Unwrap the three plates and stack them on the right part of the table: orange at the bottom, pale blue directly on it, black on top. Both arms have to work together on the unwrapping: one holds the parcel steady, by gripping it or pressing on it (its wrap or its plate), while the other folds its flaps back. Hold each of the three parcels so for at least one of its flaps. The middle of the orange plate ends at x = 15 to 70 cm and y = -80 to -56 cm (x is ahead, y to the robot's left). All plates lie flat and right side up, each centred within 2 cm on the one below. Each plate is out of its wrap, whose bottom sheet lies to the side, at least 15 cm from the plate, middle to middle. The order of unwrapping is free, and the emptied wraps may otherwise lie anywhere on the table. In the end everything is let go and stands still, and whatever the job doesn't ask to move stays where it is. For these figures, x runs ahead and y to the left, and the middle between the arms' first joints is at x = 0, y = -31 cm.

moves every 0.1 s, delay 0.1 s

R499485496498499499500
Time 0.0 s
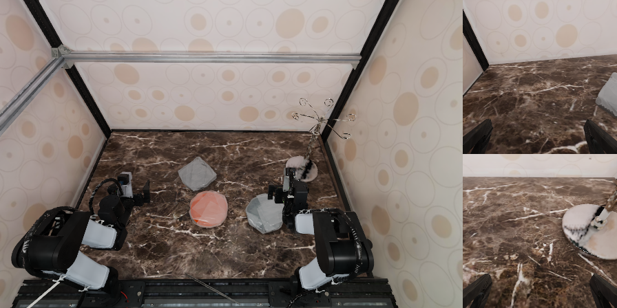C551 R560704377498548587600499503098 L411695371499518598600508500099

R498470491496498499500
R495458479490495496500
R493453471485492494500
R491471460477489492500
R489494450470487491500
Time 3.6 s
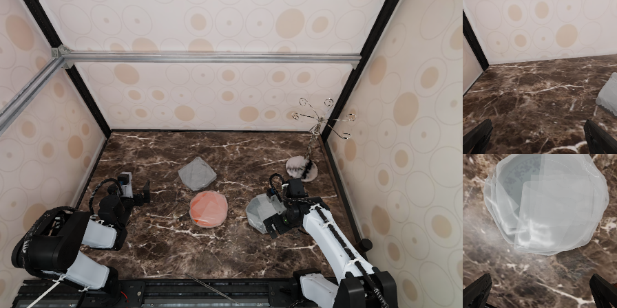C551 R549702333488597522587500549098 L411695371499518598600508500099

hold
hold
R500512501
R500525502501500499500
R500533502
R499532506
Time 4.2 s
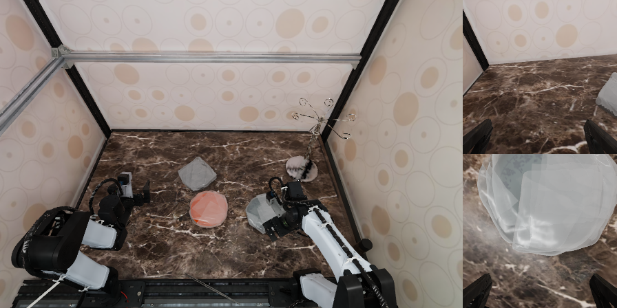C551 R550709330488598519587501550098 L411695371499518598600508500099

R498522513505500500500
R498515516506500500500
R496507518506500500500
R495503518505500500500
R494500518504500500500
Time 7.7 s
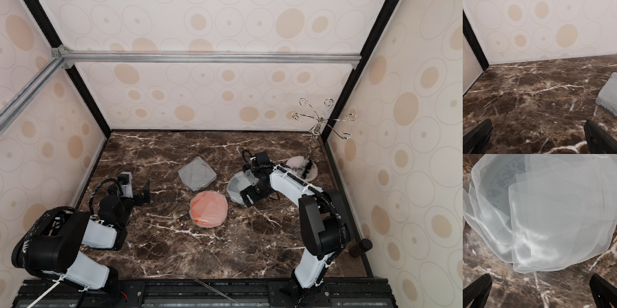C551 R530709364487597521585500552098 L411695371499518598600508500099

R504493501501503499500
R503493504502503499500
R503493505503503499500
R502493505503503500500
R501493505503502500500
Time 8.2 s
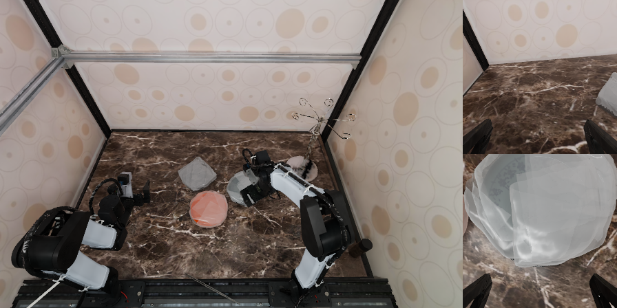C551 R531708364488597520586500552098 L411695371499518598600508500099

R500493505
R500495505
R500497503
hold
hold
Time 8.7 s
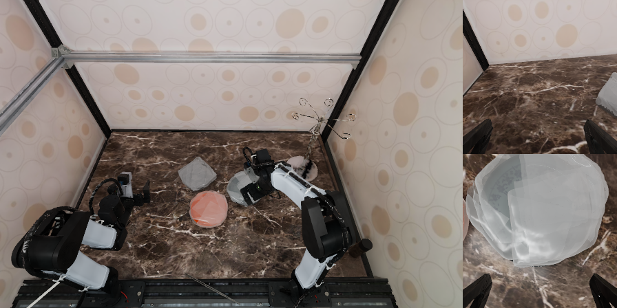C551 R531706365488597522586499550098 L411695371499518598600508500099

hold
R506488502500502500500 L509500496494503495500
R512476503500504500500 L519501492488506490500
R524472506500508500500 L524499489486507487500
R535476506499511500500 L527503490484508486500
R539486503497512500500 L524513491482508487500
R538495501496512499500 L525516489479508486500
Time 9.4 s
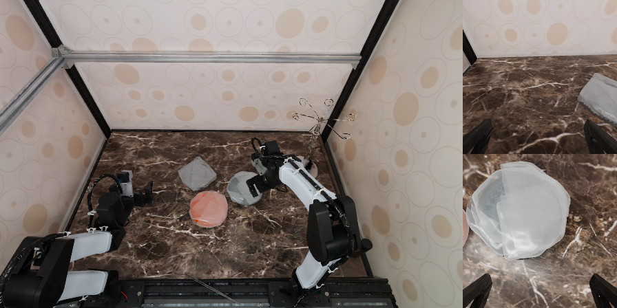C551 R540696369490596527591498541098 L417693368508528596600496493099

R536499501496511499500 L529512487478509484500
R523500500497507500500 L533505486478510482500
R512501500498504500500 L534504485478511481500
R503502498 L534507482477511481500
R499503498 L534508481476511481500
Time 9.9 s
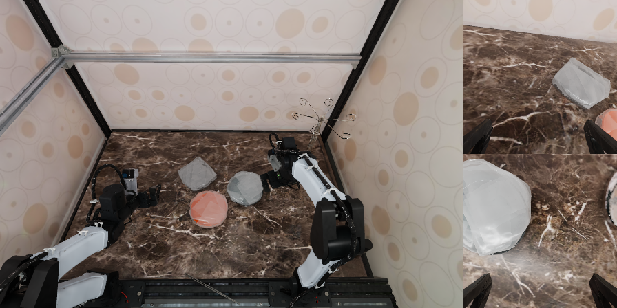C551 R550695370493596526595499531098 L426695364523545586596477486099

R499503498 L535504480477511481500
R499503498 L536500481478511481500
R499502498 L536498481478511481500
R499502499 L536499481478511481500
R499502499 L535500481478511481500
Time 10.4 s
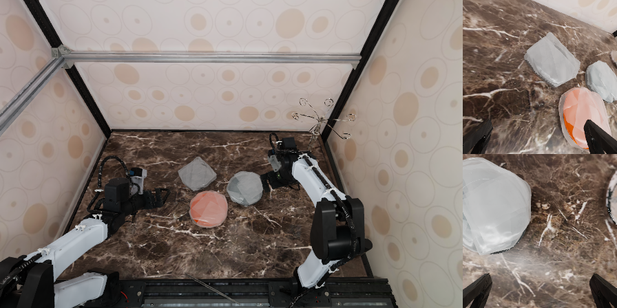C551 R550696370493597525595499531098 L438696358544558568587453484099

R499502500 L536500480478511481500
L536498481478511480500
L536495482479511480500
L536493482479511480500
L536492482479511480500
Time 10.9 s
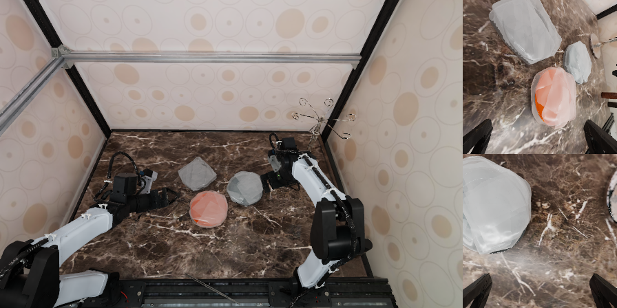C551 R550696369493597525595499530098 L450698352563562546573432491099

L534492482480511481500
L531491484482510483500
L526491486485508485500
L519490491490506489500
L516490493492505490500
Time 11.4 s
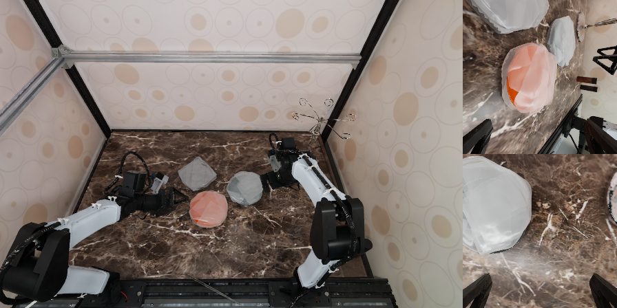C551 R550696369493597525595499531098 L460698346579557524558419502099

L515490495493505491500
L515490495493505491500
L515490496494505491500
L515490496495505491500
L515490497495505491500
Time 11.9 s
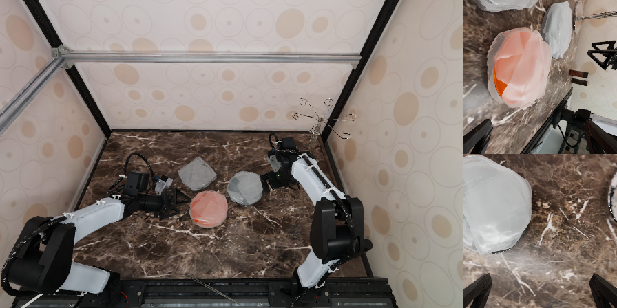C551 R550696369493597524595499531098 L463698344583553517553415507099

L513490499497504492500
L510489500498503494500
L507489501500503495500
L506489502501503496500
L506490502501502497500
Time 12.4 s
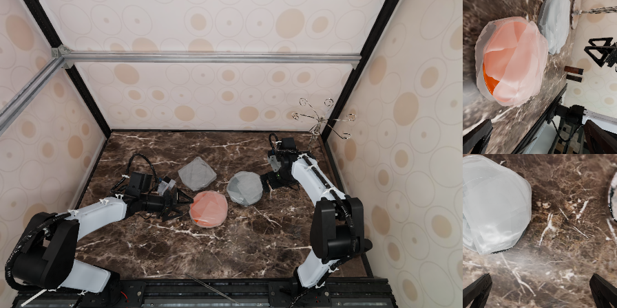C551 R550696369493597524595499531098 L466698343586550513549413510099

L505491502501502497500
L504493501500502498500
L503496500
L502498500
L500501498
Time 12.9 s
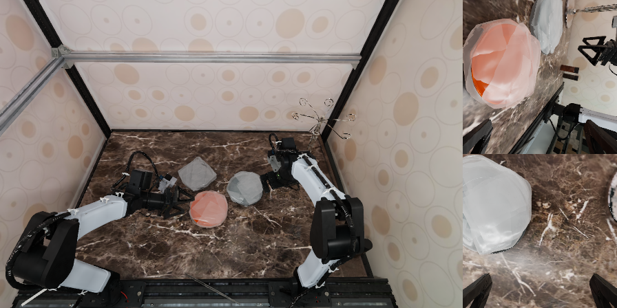C551 R550696369493597524595499531098 L467695344587547513547412508099

L500502498
L499502499
L499502499
L499502499
hold
hold
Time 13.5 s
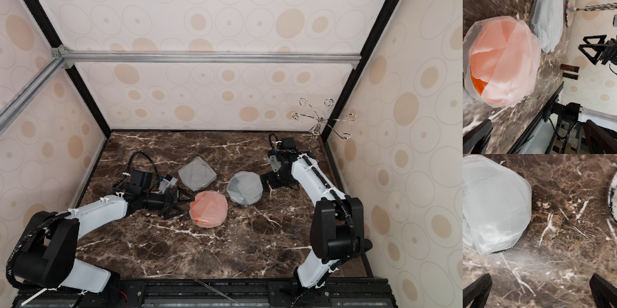C551 R550696369493597524595499531098 L467696344587548512547412509099

hold
L502508500501499500500
L504515500
L506520500502498500500
L504518500
L502515502502497500500
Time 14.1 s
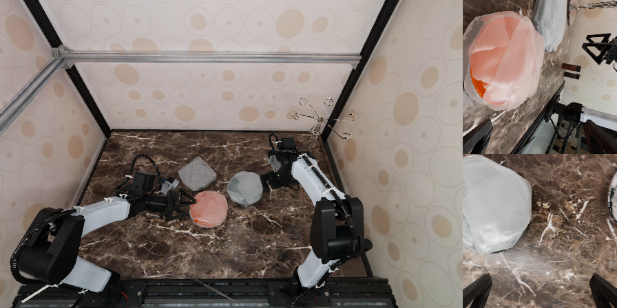C551 R550696369493597524595499531098 L468699342587547511546412509099

L500511505503497500500
L499513504503498500500
L498514502
L498512502
L498511501
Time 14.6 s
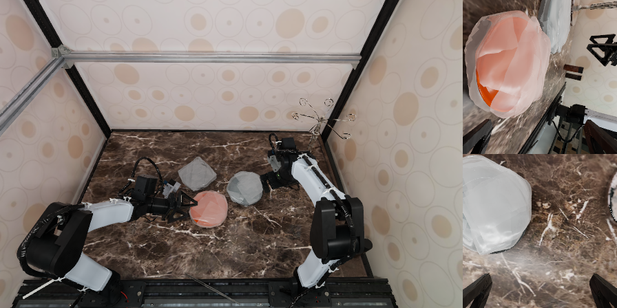C551 R550696370493597524595499531098 L469703343588546511546411509099

L498511502
L498510501
L498508501
L498505500
L498504500
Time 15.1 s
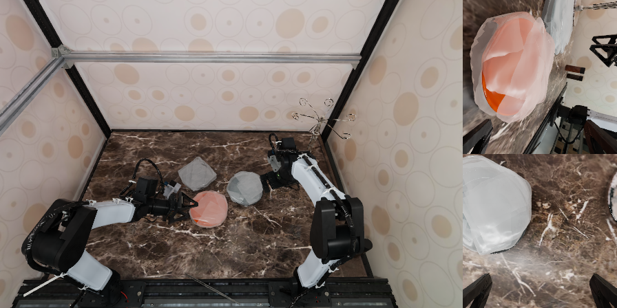C551 R550696370493597524595499531098 L469705344588546512545411508099

L497505499
L497505499
L498504500
L499502501
L499501502
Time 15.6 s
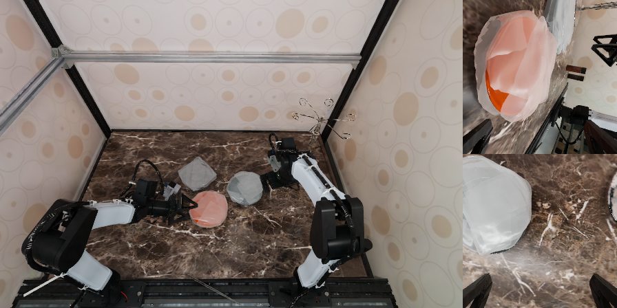C551 R550696370493597524595499531098 L469706343588546513546411508099

hold
hold
hold
L506500500
L511500501
L520500502
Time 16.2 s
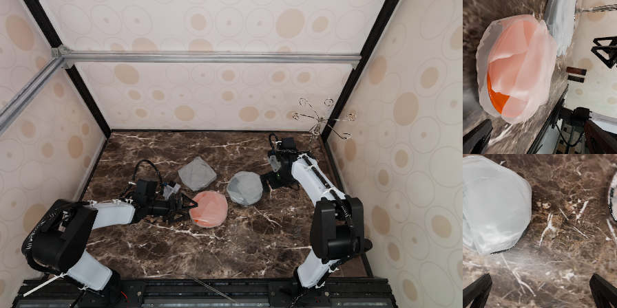C551 R550696370493597524595499531098 L470706343587547514546412508099

L526499504
L520490506
L512478508
L509465510502498499500
L511456507502499499500
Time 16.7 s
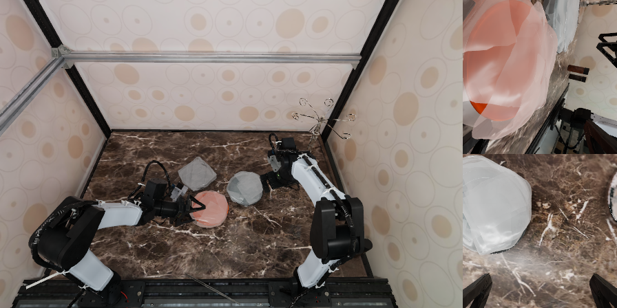C551 R550696370493597524595499531098 L476705343587548512547412510099

L517450503
L521451499
L526455496
L530457495
L535462495498498501500
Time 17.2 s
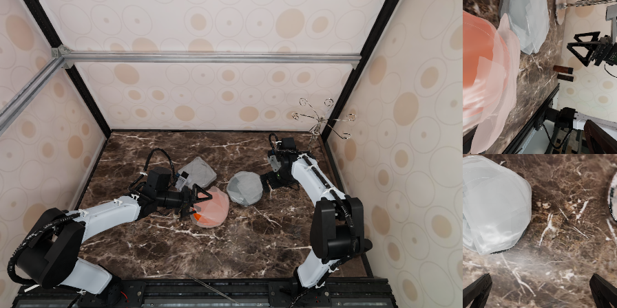C551 R550696370493597524595499531098 L484689343588546512546411506099

L538465496498497501500
L540472497499496500500
L541478499499496500500
L530487502498496501500
L532492504499496501500
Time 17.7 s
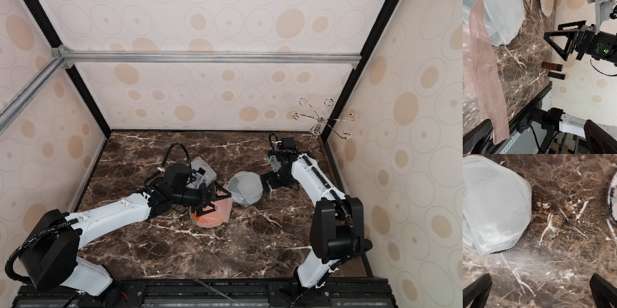C551 R550696370493597524595499531098 L502679339587547511547412507099

L536492504500496500500
L532493504
L535495502
L535496504502498498500
L536497505503498497500
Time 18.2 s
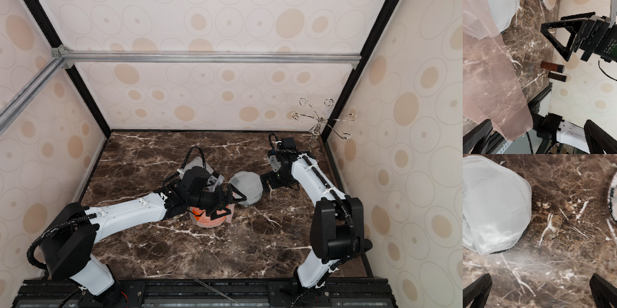C551 R550696370493597524595499531098 L512682338586550511549413510099

L534498504503498497500
L517489505503498496500
L503480508503498496500
L491468509504498496500
L484458507504499496500
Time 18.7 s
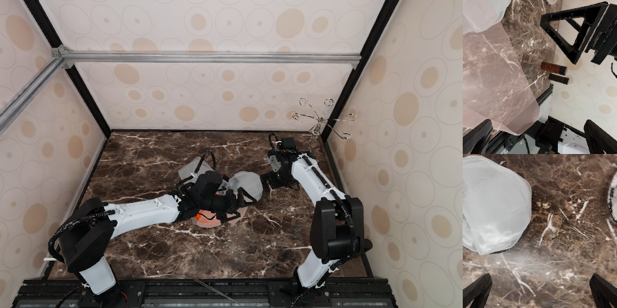C551 R550696370493597524595499531098 L520685337586551510550414511099

L486460506504499496500
L492468503504500497500
L498480500503502498500
L500487500502502499500
L500486500502502498500
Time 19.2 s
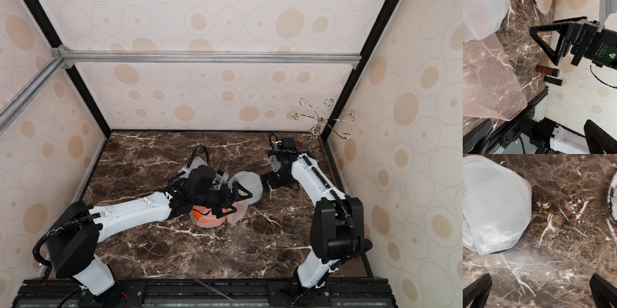C551 R550696370493597524595499531098 L516678339586549514548413511099

L501485501503502498500
L501485501503502498500
L500488501503501498500
L499492501
L499496500
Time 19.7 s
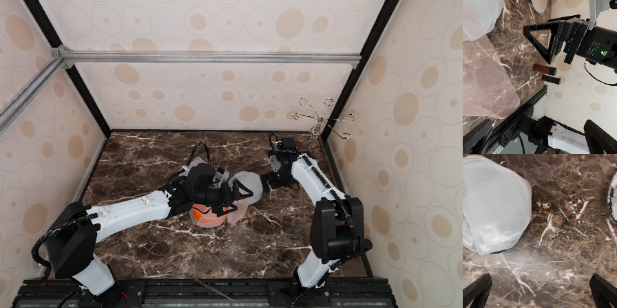C551 R550696370493597524595499531098 L516675339587548513547412509099

hold
hold
hold
L494502501500503507500
L487503502501505515500
L483504503502508521500
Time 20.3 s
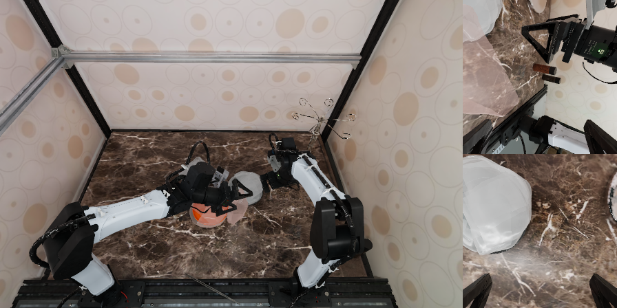C551 R550696370493597524595499531098 L515674339586549512549413507099

L479512502502509525500
L476527499500510529500
L472540497498509532500
L470543497497509534500
L469540497498509534500
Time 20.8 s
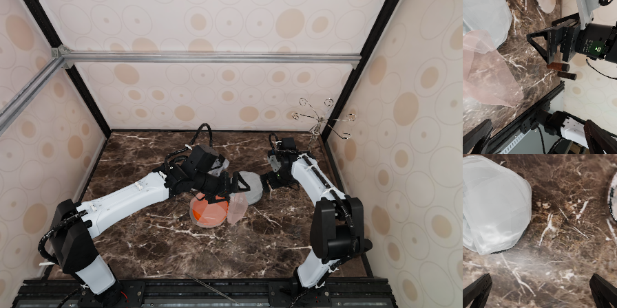C551 R550696370493597524595499531098 L510669342574566508567426495099

L469537499499509533500
L467536498499509533500
L466538498499508533500
L465538499499508534500
L465540499499509534500
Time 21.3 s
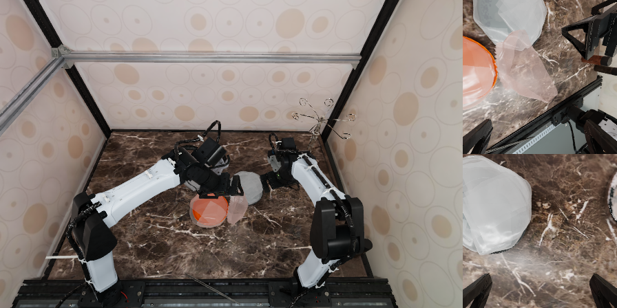C551 R550696370493597524595499531098 L502676343548587503587453483099

L466540498500509534500
L466544497500509534500
L465546498500509533500
L470548497500509530500
L475547497499507525500
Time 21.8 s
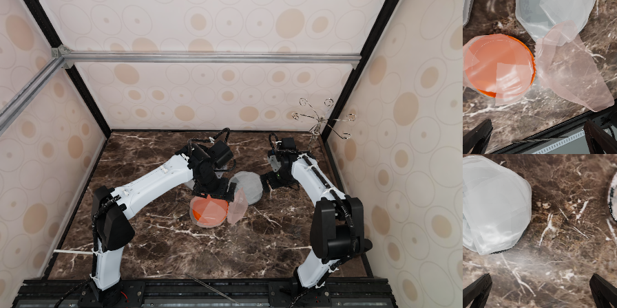C551 R550696370493597524595499531098 L493687345519598502595482473099

L479543497499506521500
L481540496499504519500
L484534495498503516500
L488532495498502513500
L490530495498502511500
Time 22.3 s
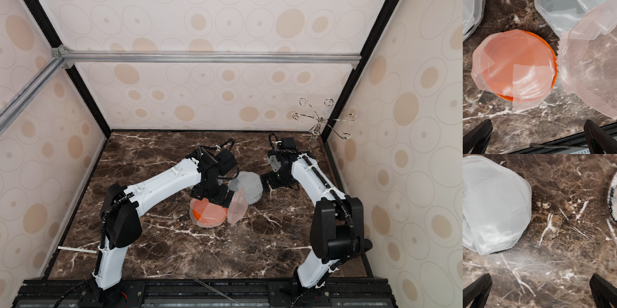C551 R550696370493597524595499531098 L489694346507600503595494468099

L491531495498501510500
L492530495498501509500
L492530495498501509500
L492529495498501509500
L493529495498501509500
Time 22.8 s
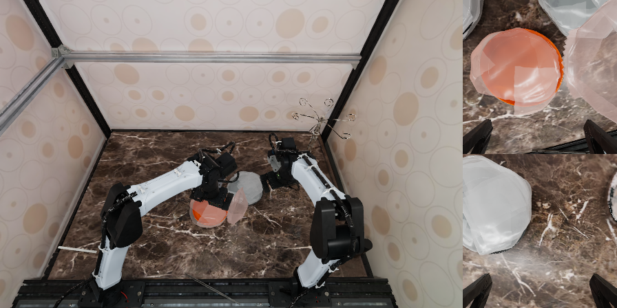C551 R550696370493597524595499531098 L488698346505600504595497468099

L493526495498501509500
L493524495498501508500
L492521494497501508500
L491520494497500508500
L491520493497500508500
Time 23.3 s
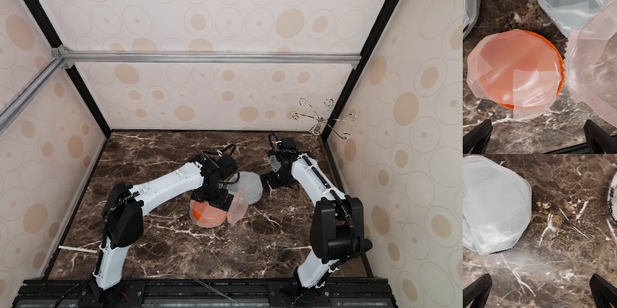C551 R550696370493597524595499531098 L488700347504600504594497467099

L491520493497500508500
L492517494497500507500
L495511496498500505500
L497503498
L498500499
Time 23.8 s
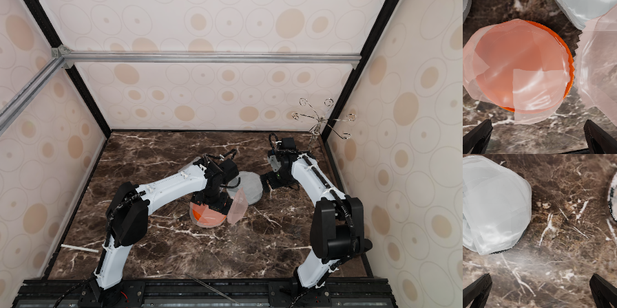C551 R550696370493597524595499531098 L487705345499600502594502466099

hold
hold
hold
hold
hold
hold
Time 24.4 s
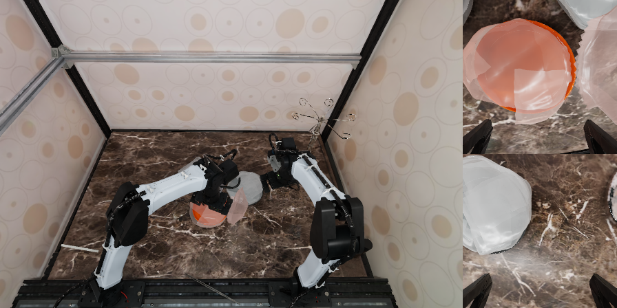C551 R550696370493597524595499531098 L486705345498600502594503466099

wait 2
L501509500500498500500
L502517500500497500500
L503521500501497500500
L505521502
L506518505502498498500
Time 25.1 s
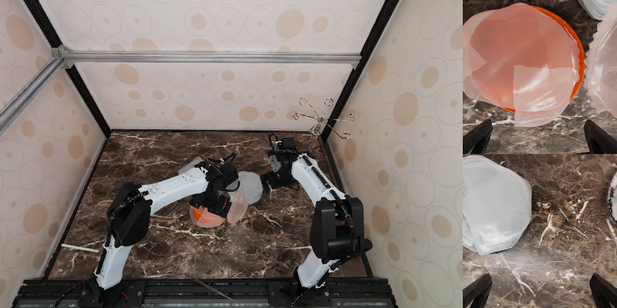C551 R550696370493597524595499531098 L485709343495600500595505468099

L506515506502499498500
L505513506
L504511506
L504510505
L504511505
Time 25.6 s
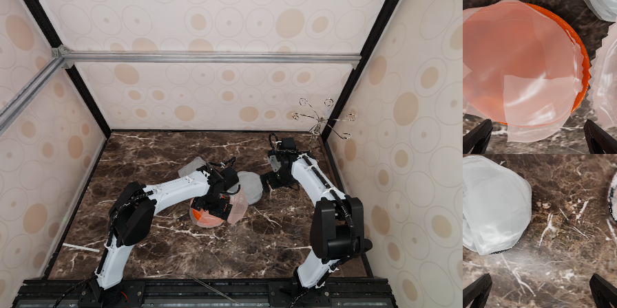C551 R550696370493597524595499531098 L486713344496600500595504469099

L503510504
L503509504
L503507504
L503506504501499499495
L502505504501499499495
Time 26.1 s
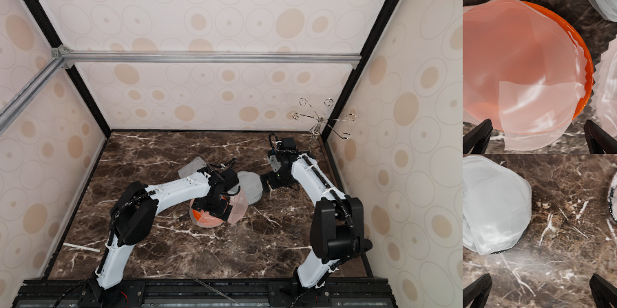C551 R550696370493597524595499531098 L486715344496600501595504469098

L502504503501499499494
L502504503501500499494
L501503503501500499494
L501502503501500499494
L501502502501500499494
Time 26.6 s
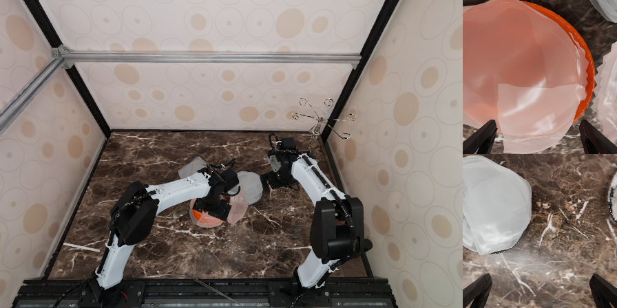C551 R550696370493597524595499531098 L486716344496600501595504469089

L502502502501500499494
L501502501500500499494
L501502501500500499494
L501502500500500499494
L501502501499500499495
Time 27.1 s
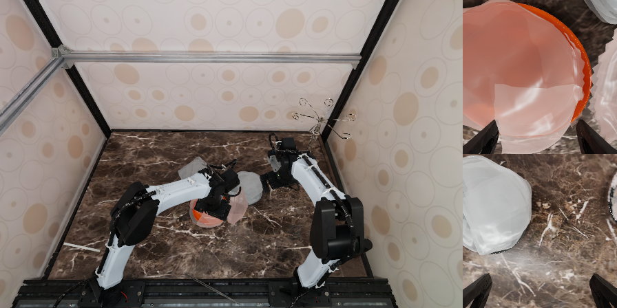C551 R550696370493597524595499531098 L487716344496600502595504468082

L501502500499500500495
L501502500499500500507
hold
hold
hold
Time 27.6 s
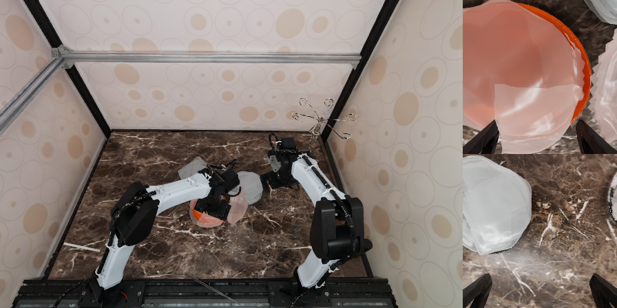C551 R550696370493597524595499531098 L487716344496600502595504468082

hold
hold
hold
hold
hold
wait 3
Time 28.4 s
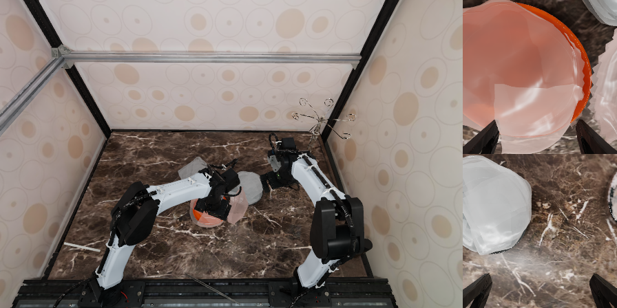C551 R550696370493597524595499531098 L487716344496600502595504468082

hold
L499499500501500500500
L499497500503500500500
L499494500508500499500
L500491499513500499500
L499489499518499498500
L499486500521499498500
L499484499522498499500
L500483499523498498500
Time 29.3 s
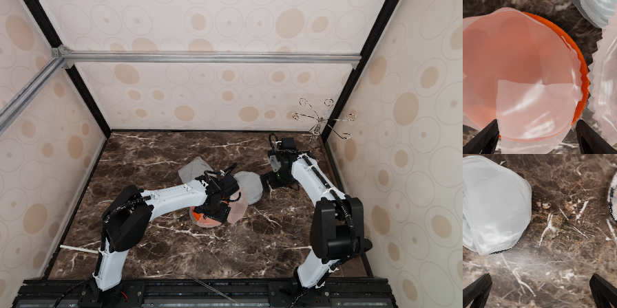C551 R550696370493597524595499531098 L487716344498599517595507469082

L500483500517498499500
L499483501512499499500
L499483503508499499500
L498483503506499499500
L497483502506499499500
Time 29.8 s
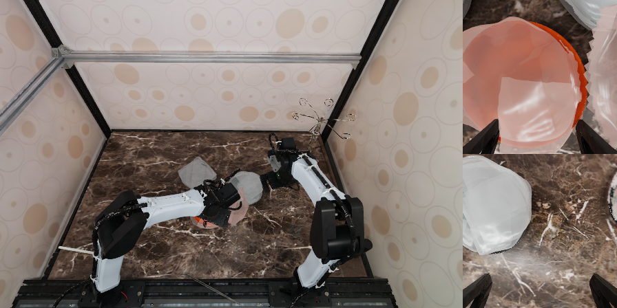C551 R550696370493597524595499531098 L487716344498596529595511470082

L497483501505499500500
L498484501505499500500
L499486501503499499500
L499490500
L499495499
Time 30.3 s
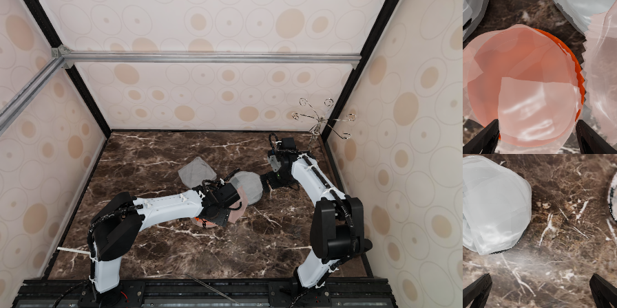C551 R550696370493597524595499531098 L487713344498594534595512472082

hold
hold
hold
L501501500500501500515
L501501500500501500515
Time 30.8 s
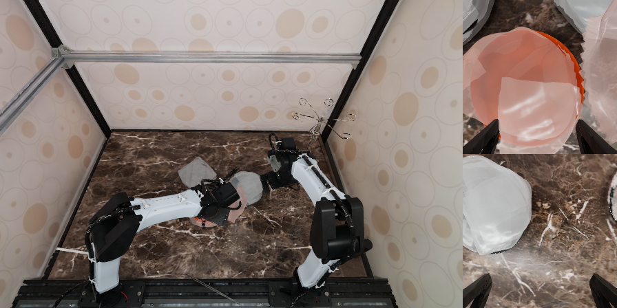C551 R550696370493597524595499531098 L486712344498594534595512472084

L501501500500500500510
hold
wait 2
L501490496
L501480493
L501480493
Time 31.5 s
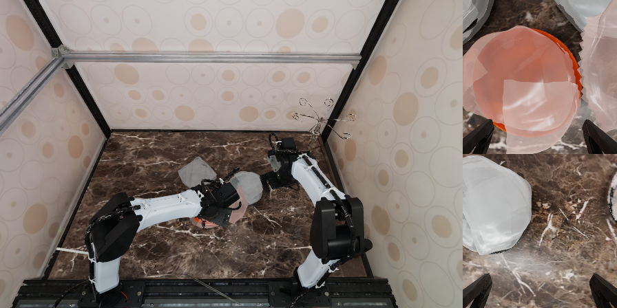C551 R550696370493597524595499531098 L486712343497594533595513472096

L502482498
L501489501
L500494501
L501495502
L502494502
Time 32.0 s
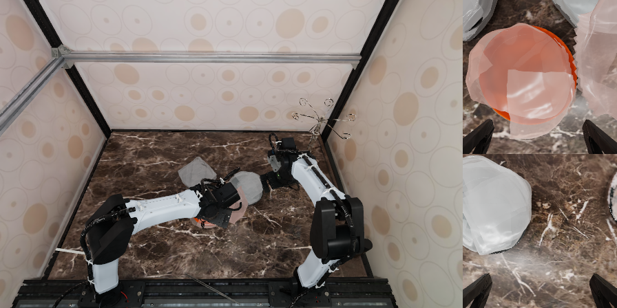C551 R550696370493597524595499531098 L486708341497594533595513471096

L502495503
L502496502
L500498501
hold
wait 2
R491494499497502503460 L499489502497502496500
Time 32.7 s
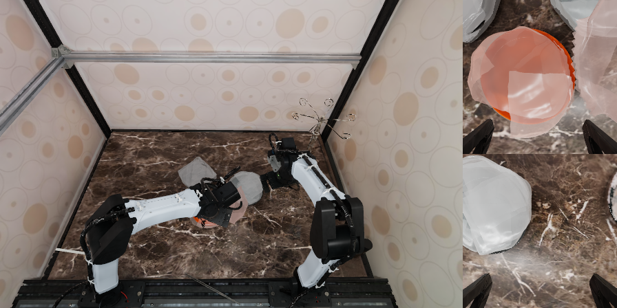C551 R550696370493597524595499531098 L487707342498594533595512472096

R482487497494505506460 L498479504494503492500
R470486496491509511460 L499476504490506486500
R461489492488512514472 L498479505487508483500
R458495487485514516481 L499488502484510482500
R457498485483515517495 L502495499482512481500
